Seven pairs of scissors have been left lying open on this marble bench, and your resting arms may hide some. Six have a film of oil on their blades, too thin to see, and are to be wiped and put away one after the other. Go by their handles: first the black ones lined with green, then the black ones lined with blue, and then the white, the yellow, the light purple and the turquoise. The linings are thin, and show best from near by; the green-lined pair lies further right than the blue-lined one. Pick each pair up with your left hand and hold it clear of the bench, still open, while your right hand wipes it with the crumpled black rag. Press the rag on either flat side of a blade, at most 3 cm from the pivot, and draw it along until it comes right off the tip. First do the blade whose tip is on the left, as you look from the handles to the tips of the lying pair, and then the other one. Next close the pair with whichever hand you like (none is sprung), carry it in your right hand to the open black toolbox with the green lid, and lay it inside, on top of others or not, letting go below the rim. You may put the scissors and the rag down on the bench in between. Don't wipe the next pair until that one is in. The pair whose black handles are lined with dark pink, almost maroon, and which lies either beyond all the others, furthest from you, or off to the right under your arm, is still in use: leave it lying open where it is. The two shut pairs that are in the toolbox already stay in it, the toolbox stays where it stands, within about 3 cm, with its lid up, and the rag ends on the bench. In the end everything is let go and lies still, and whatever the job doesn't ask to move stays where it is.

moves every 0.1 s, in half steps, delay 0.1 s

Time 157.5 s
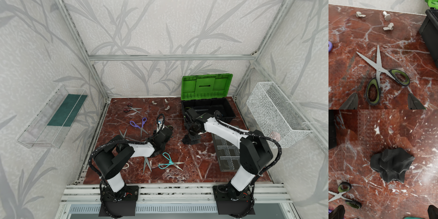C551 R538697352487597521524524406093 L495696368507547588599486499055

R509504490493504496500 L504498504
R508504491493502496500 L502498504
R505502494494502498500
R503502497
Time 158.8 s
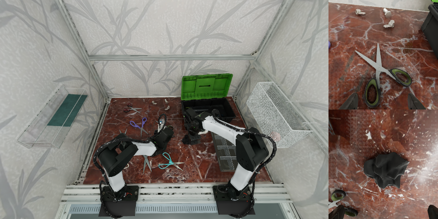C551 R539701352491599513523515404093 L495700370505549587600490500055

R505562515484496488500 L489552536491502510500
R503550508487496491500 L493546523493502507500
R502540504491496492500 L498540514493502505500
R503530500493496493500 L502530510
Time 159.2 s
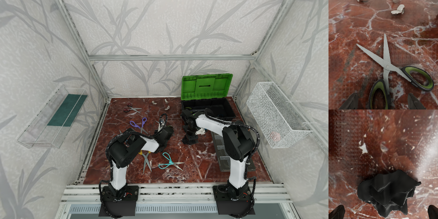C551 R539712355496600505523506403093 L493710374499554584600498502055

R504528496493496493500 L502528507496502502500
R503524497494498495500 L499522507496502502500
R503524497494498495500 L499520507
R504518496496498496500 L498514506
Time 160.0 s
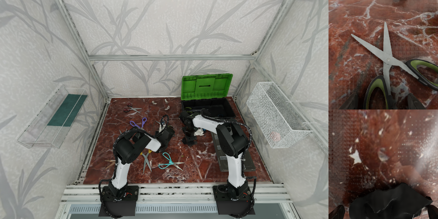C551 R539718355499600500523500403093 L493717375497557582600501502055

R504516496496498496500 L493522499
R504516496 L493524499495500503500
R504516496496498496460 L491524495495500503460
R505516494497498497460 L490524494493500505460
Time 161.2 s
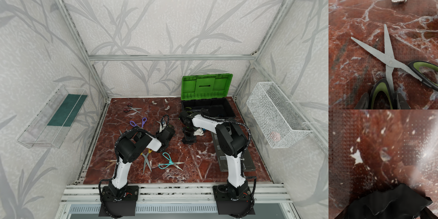C551 R539718356499600500523500403074 L494717377497555583600500503030

R508516491 L488522489490502505490
R508516491 L488522489490502505490
R508516491 L488522489490502505490
R508516491 L488522489490502505490
R492480503508492509490 L495504482489508506490
R474446517518484522490 L499486475488514508490
R473416519533458535490 L506458460470536516490
R470388522546432544490 L513432447455556524490
R484380515556412545490 L521422444445576529490
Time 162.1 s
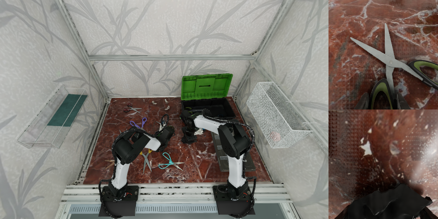C551 R538715356491599505532508406074 L493716374500562578600504497030

R490388515562398542490 L530416449442588526490
R494418510558406531490 L533428466457582518490
R492438506552418522490 L533438475471572509490
R488444505551426521490 L531448474478566504490
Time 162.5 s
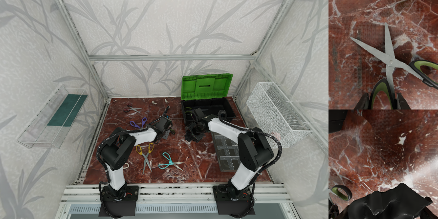C551 R541703356470594518562534429073 L495708370514582556592511461030

R486440506551430521490 L532450473479564500490
R486434509556432521490 L535450472481566497490
R485430511559434521490 L535454475484566494490
R484430509562436521490 L533456481487566491490
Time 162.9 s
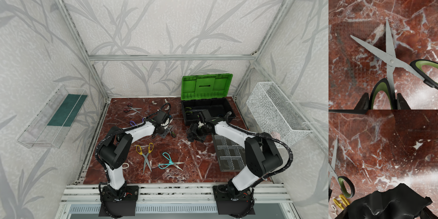C551 R543701355457588522577548458073 L496705367524589538577506436030

R485430511563438519490 L535460485487564488490
R486430509566438519490 L535460485489566485490
R485430508569440519490 L536460484490566481490
R486428506570442517490 L534458482493566478490
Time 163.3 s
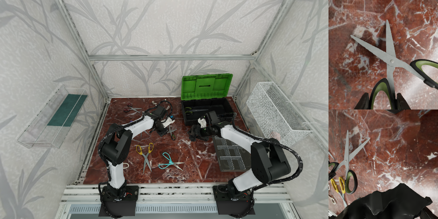C551 R544698355446579527580559490073 L498704365534592520557497418030

R486426506573442517490 L534456482493566475490
R486424509576444517490 L534456482496564472490
R488424508577446515490 L534456482497564468490
R485420505583446515490 L532456473495564463490
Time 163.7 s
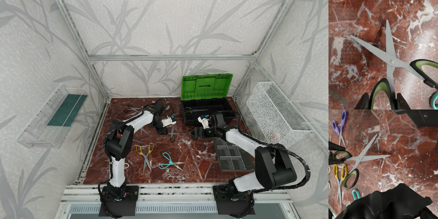C551 R546694355435569532576561523073 L500703364543590502531487406030

R483414504587446516490 L532452467492566461490
R489408501607440515490 L536444463493578445490
R496402496623436513490 L542438459493590430490
R502426494601452510490 L540438464497590417490
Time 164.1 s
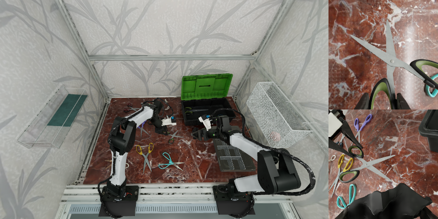C551 R547690356425555537565550558073 L503701362554582481498479402030

R505446494574468504490 L536440465499586411490
R498456496550478504490 L531456480507568426490
R494456498534484504490 L527468497517550442490
R489454501527488506490 L521464495515530459490
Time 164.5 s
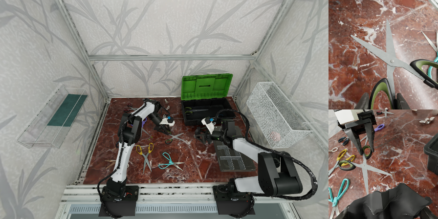C551 R549688355420544540556532576073 L507702363564563457455486412030

R489456498524490506490 L516456491510516471490
R490458499522490506490 L515452489503508479490
R489460498519492506490 L514454491499502483490
R490466499516492506490 L514456494498500485490
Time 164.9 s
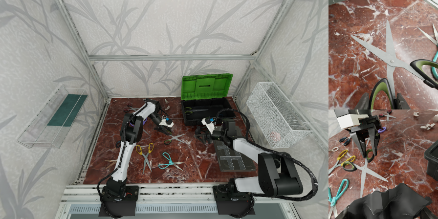C551 R549686355419542540554528579073 L507703362565560454445495416030

R493478499510496504490 L514458494496498486490
R496490499 L512462495498498487490
L510468498500498492490
L507476498
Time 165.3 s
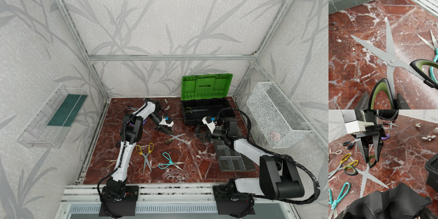C551 R548682356417537541551524582073 L509700362568556453445496416030

L504480501
L501484501
L501486501
L501488501
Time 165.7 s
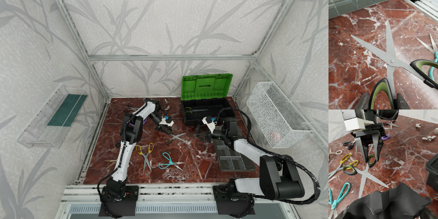C551 R548682355417537541551524582073 L509699361569555453446496416030

L500492500
hold
hold
L500506500
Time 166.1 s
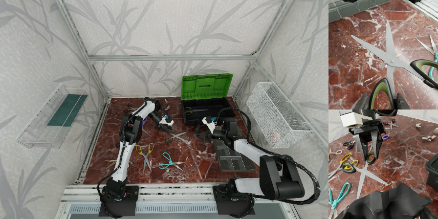C551 R548682355417537541551524582073 L509697362569555454446498416030

L500506500
L500506500
L500506500
L499506501
L499506501
L499506501
L500506500
L500506500
R479500511500492500490 L500506500
R457498524501484499490 L499506501
R420492539505472497490 L499506501
R398484551510466498490 L500504500
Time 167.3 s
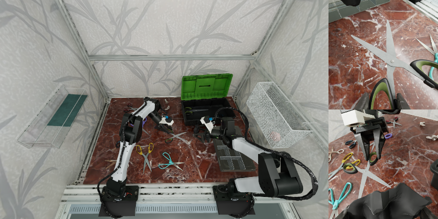C551 R544683356415538537548525584073 L509697362569555454446498416030

R384488528508464500490 L500504500
R381498501503464500490 L499504499
R390512479497468500490 L497504500
R397520478493470499490 L499504499
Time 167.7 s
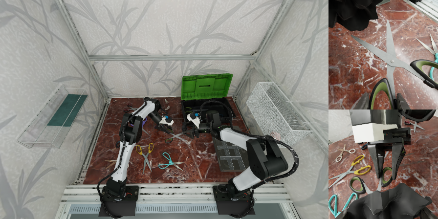C551 R525682359410538519530524592073 L509697362570555454446498416030

R437532492489484498490 L499504499
R469540505487492496490 L499504499
R502532515490502496490 L499504499
R517522520494506498490
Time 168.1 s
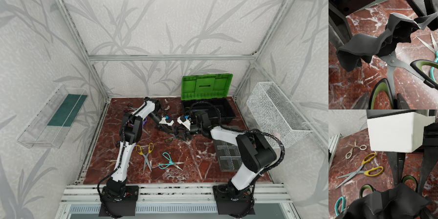C551 R515687356409540508520528594073 L509698362569557454445499416030

R532516521497510497490 L502496494
R542514524500512497490 L502496494494498498490
R548514521503512497490 L501496493494498498490
R552512520505512497490 L501496493494500498490
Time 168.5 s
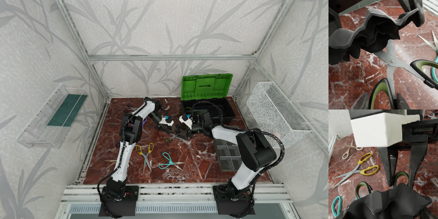C551 R518687358409540511524529593073 L509698362568557455445499416030

R553508518505512497490 L503492497
R553506518505514497490 L504492498
R553508518504514496490 L504492501
R555508520503514497490 L504496504
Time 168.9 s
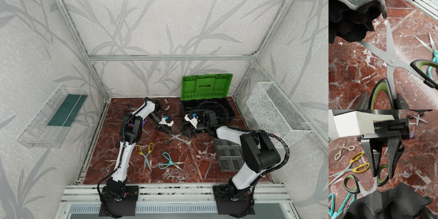C551 R526687362410540519531528591073 L508698361568557453445496416030

R555490520507516498490 L504496504
R556472515511516499490 L504498504
R506466487521496497490 L503502503
R455462463531476495490 L497508503
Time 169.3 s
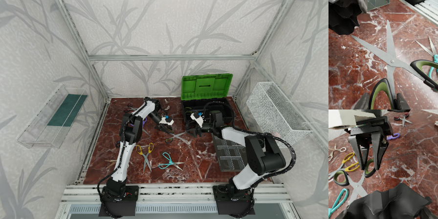C551 R535685364412539528539525588073 L510696361570554453446498416030

R412482440532458494490 L496512502
R391498427531450493490 L496512502
R406514440525456493490 L496512502
R421526456521462495490 L495512503
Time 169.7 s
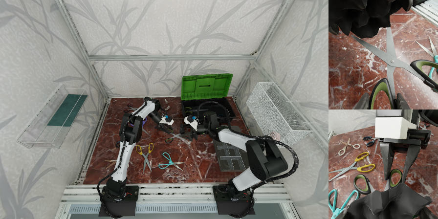C551 R522682354409538515521512597073 L510696361570553453446498416030

R455540484508478494490 L496512502
R479544500502488494490 L496510502
R503530503498498496490
R517518499499502499490 L499496499
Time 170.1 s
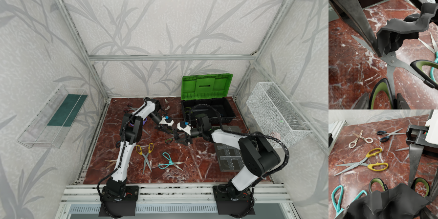C551 R515687350409541505509509599073 L509698362569556454445499416030

R527512494490510499490 L500494497
R536508492482516500490 L501494496
R542506495473520500490 L501492496
R542506498467524500490 L501492496
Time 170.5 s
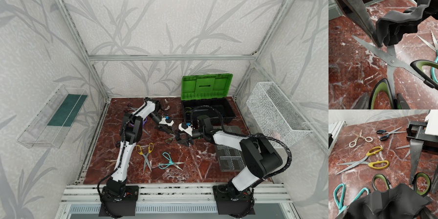C551 R517688348409540507512512599073 L509698362569556454445499417030

R545508492470522500490 L501492496
R549510484473522500490 L501492496
R551510479482520500490 L501492496
R551512476487518499490 L501492496
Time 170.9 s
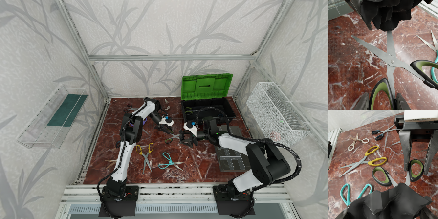C551 R524687347409540513523522595073 L509698362569556454445499417030

R552500474497516500490 L500494497
R552488474504516501490 L501494499
R545468476513514504490 L501494499
R534448480522510506490
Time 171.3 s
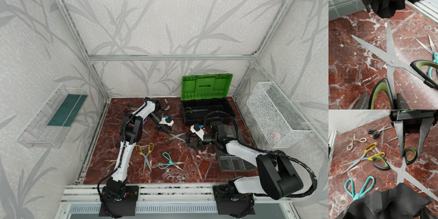C551 R533686342410539521531523592073 L509697361569555452445496416030

R519460490517506505490 L500502506
R510484498507504501490 L500502506
R503506503 L500502506
R503510503 L500502506
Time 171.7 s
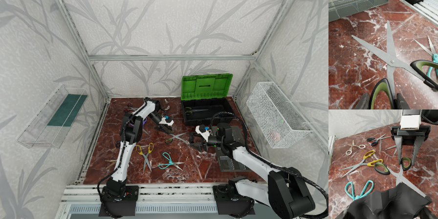C551 R535678340410534527533514593073 L509697361569554452445496416030

R503510503 L500502506
R503508503 L499502504
R503508503
R501506501
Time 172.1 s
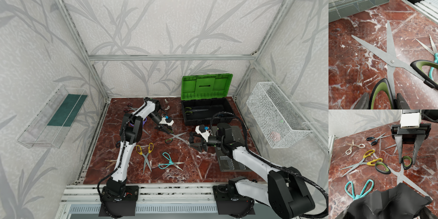C551 R536679340410535527534515593073 L509697362570554453445498416030

hold
hold
hold
L502520518510500498490
L508542536521500495490
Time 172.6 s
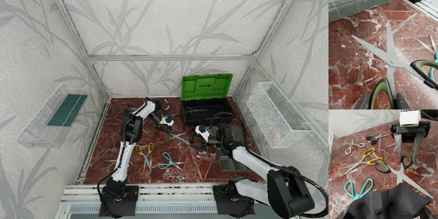C551 R536680340410535527534515593073 L509698362570555453445498416030

L509570541520500496490
L507596541513500498490
R516540491497498470490 L503602524500500503490
R533578481492496440490 L496604510488500508490
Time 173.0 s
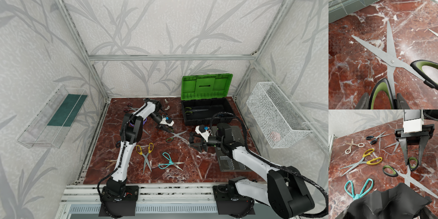C551 R536680340411536527534516593073 L511703366571557458445508417030

R537582482497492425490 L495582503486500506490
R536566487505484422490 L495556503490500505490
R532556485510478426490 L496540502492498503490
R532550488511478427490 L496538502492498503490
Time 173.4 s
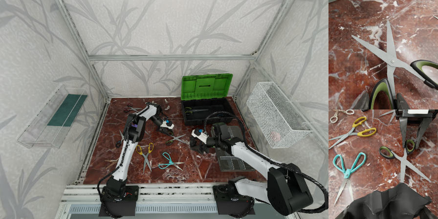C551 R540691339426563524536506593073 L511713366570556456445502416030

R533548490509476427490 L494538500492498503490
R535544491506474427490 L496536502492500503490
R538542494504472426490 L496532502493500502490
R544542493504472423490 L496530502495500503490
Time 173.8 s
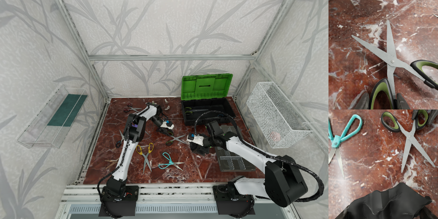C551 R544698337449584518524494597073 L511714367570556455445502416030

R545554489498464412490 L494528498492498503516
R545564489491456399490 L494528498492498503516
R527570494484464419490 L494524498493500502515
R514568496481476443490 L496516499
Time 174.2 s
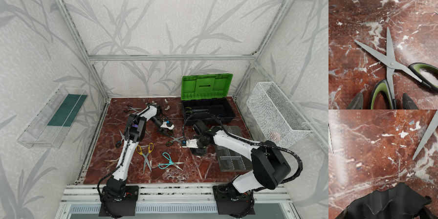C551 R546708336484598509502491600073 L511716367569556455445500416044

R511554497484490467490 L496492510507498504500
R503542500485494481490 L494480522517496507500
R500520497491494489490 L468456527528480520500
R499504499494494495490 L438434533537464533500
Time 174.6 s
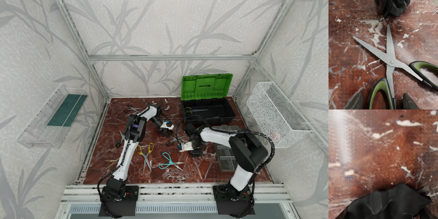C551 R547718337502600500496500600073 L510717367569556455447498415045

R502504491494496495521 L397428531538438547500
R502504491494496495521 L378428541541420550500
R502504491494494495519 L366444533537406546500
R506504487494494495500 L363458528533398541500
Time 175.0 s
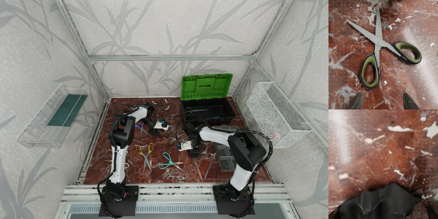C551 R546718338502600501496499600092 L493708364563575479472497404045

R490484491502494507500 L362464522532394531500
R474462496510494522500 L362458522535394523500
R452424511519496541500 L363452525542394510506
R434388532529498561500 L363446525548396503506
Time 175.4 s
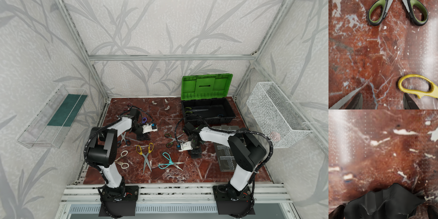C551 R545716337499600501495499600092 L470705358549586513522502402046

R402382568527504578487 L372442520552402487500
R383396592521506588487 L381434520555408477500
R381416603513506584483 L381428520563416468500
R381420606512504583490 L379424518569422465500
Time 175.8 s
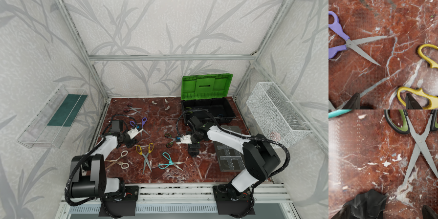C551 R534703346468594513499486599077 L448702353536580548567513427050

R414442581509504562491 L379426515570430463500
R447458563507504541500 L382426510572438465500
R468466539507502525500 L401450503554450476500
R476466530507502519500 L420472496539462486500
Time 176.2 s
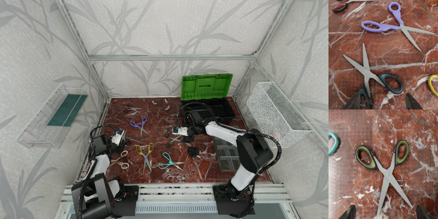C551 R524700356449585515505486599067 L426700348520562576594509467050

R479464521507500517500 L455470508530482497500
R481466521507502517500 L478466515526494504500
R484466521506502514500 L490460523525500509500
R484468521506502514500 L494464522520502510500
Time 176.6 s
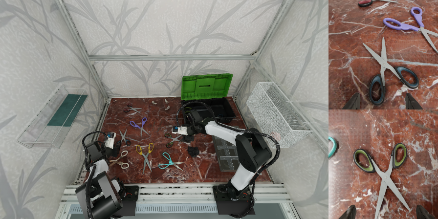C551 R523700356447583515506486599067 L420701346514556581598504481050

R487472518506502511500 L494466519520502510500
R489478512505500510500 L494468519519502512500
R493486505503500505500 L494470516518502510500
R499490501 L494472516516500509500
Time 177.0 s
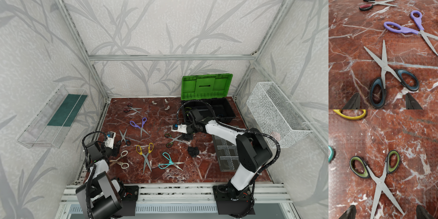C551 R522697359443580517507484599067 L420700346514554583598505481050

R500492500 L492476512512500508500
R500494500 L495486509509500505500
R501494501 L496492504
R501494501
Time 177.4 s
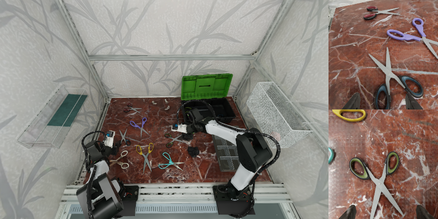C551 R521697359442580517507484599067 L419697348512549586598510481050

R500494500
R500496500
R501498499 L501504499
R501500499 L501504499
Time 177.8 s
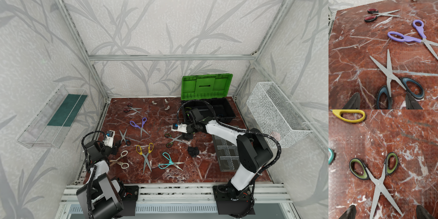C551 R521696359442580518507484598067 L419696348512548587598510481050

L501504499
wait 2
R499524501495492493500
R497546503491484489500
R496576504483476483500
R499606499476468479500
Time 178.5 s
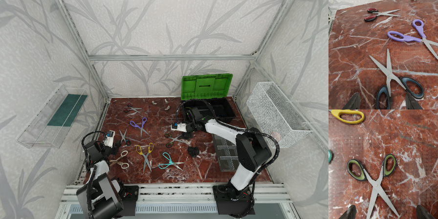C551 R520697361442580516504483598067 L419696348512549587598510481050

R505598488475472480500
R506584481476476484500
R506568478480482490500
R505554480483486493500
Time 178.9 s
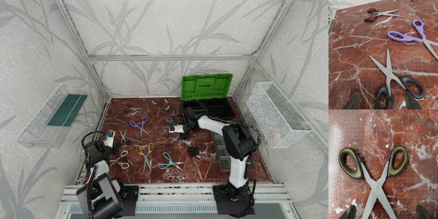C551 R519709362448586504493491599067 L419696348512549587598510481050

R507556480483490493500
R509554478483492493500
R507546480484494494500
R509546478484496494500
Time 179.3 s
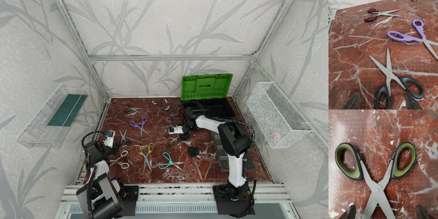C551 R519713362450587499489495599067 L419696348512549587598510481050

R510542477484496494500
R510540480486496495500
R511540478484496494500
R510542477484496494500
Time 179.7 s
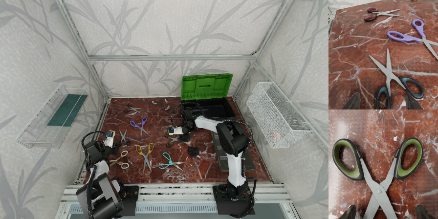C551 R520716362451587497489497599067 L419696348512549587598510481050

R511544475484496494500
R513546474484496494500
R513544474484496494500
R511544475485496492460
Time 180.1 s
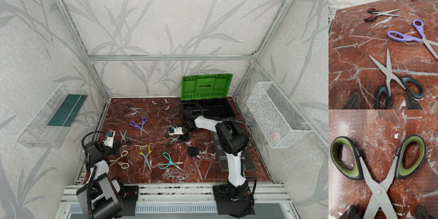C551 R520717362451587496489499599067 L419696348512549587598510481050

R511542475485496492460
R513542477487496491460
R513542479490496491472
R513542479490498491483
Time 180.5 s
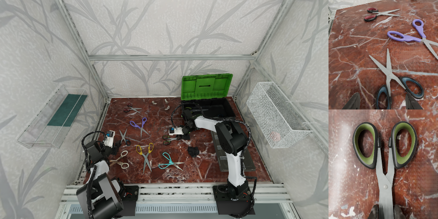C551 R520717361450586494489501599014 L419696348512549586598510481050

R514542481490498491489
R513540482491498489489
R515540484491498489490
R515540484491500489490
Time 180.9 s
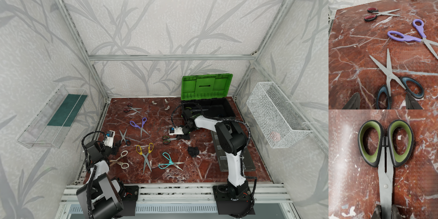C551 R520717361450586493488502599011 L419696348512549586598510481050

R516540485492500491490
R516540485492500491490
R517540483492500491490
R515540484492500491490
R513540482492500491490
R513540482492500491490
R515540484492500491490
R513498482497498495490
R512456481503494500490
R525416484507494501490
R536374489510494501490
